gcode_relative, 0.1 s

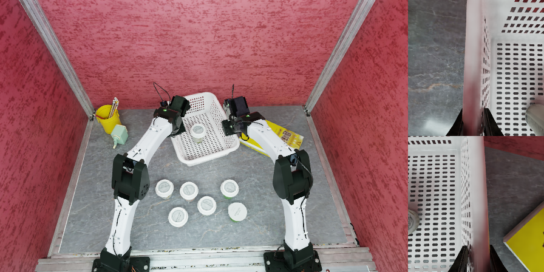R 529 -117 130, 54 16 -83, 29 -96 0, 21. L 515 141 133, 45 17 -87, 33 -94 -1, 20. Camera -120 31 1001, 57 -3 -82, -4 -100 1

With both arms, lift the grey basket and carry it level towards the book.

T1 G91 G1 X-0.7 Y-0.5 Z-4.3 A0.1 B0.3 C-0.1 S13.2
T2 G91 G1 X-0.3 Y-0.5 Z-4.6 A0.0 B0.0 C0.0 S12.1
